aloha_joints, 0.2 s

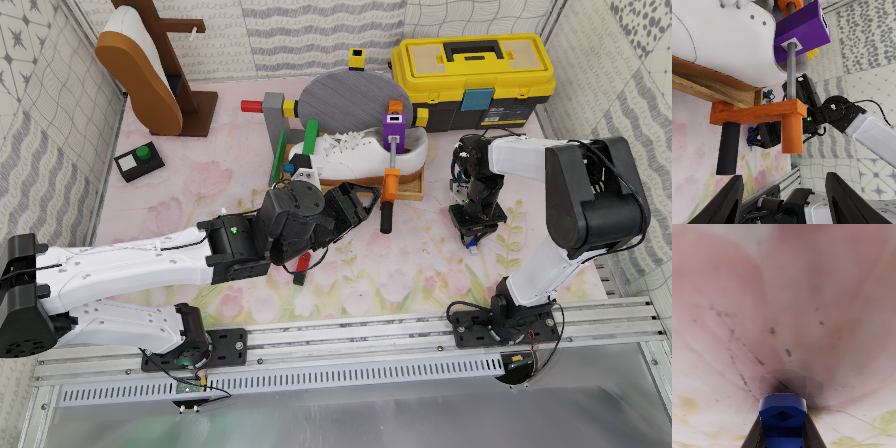R joints 7 92 47 -57 1 0, 194 -282 14, -22 -3 -98, 13 -99 1, 22. L joints -72 65 46 -3 -18 -76, 167 -34 244, 56 -74 -37, -6 -49 87, 59. Camera -192 26 833, 48 -2 -88, -7 -100 -2
[-1.255, 1.141, 0.799, -0.055, -0.321, -1.328, 0.65, 0.128, 1.613, 0.827, -0.999, 0.011, -0.005, 0.24]

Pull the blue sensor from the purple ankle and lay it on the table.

[-1.256, 1.197, 0.815, 0.014, -0.320, -1.307, 0.66, 0.124, 1.620, 0.815, -1.016, 0.004, -0.002, 0.00]
